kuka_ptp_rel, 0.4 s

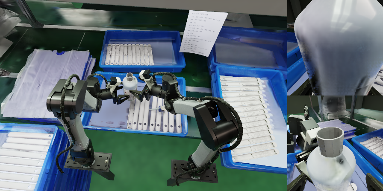R joints 28 98 45 39 -40 -8, 344 56 210, 35 92 -18, 93 -36 -3, 93. L joints 2 109 31 63 71 12, 346 101 147, 34 -94 -8, -94 -34 3, 71. Camera -130 -13 874, 53 3 -85, 9 -100 2

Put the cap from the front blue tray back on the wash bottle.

R: PTP_REL {A1 -4.58, A2 -6.23, A3 6.36, A4 -30.27, A5 -3.04, A6 -17.06}
L: GRIP(30.5)
